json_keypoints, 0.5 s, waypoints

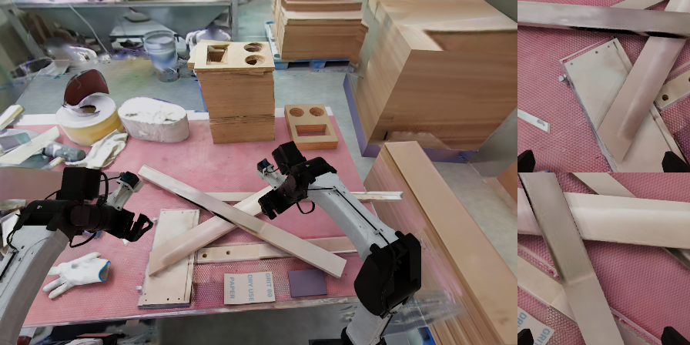R 367 -126 190, 30 23 -92, 61 -79 0, 91. L 301 261 223, 47 -26 -84, -46 -89 2, 95. Camera -83 -40 858, 65 -4 -76, -3 -100 3
{"right": {"points": [331.1, -153.5, 301.2, 333.7, -82.0, 190.2, 401.3, -169.6, 190.4]}, "left": {"points": [244.3, 293.0, 323.8, 274.6, 210.5, 224.0, 327.3, 312.2, 221.7]}}

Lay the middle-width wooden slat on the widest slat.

{"right": {"points": [396.8, -36.3, 224.1, 370.7, 29.7, 113.0, 463.3, -28.0, 110.6]}, "left": {"points": [271.8, 256.4, 276.3, 282.2, 162.0, 183.3, 364.0, 242.3, 181.6]}}
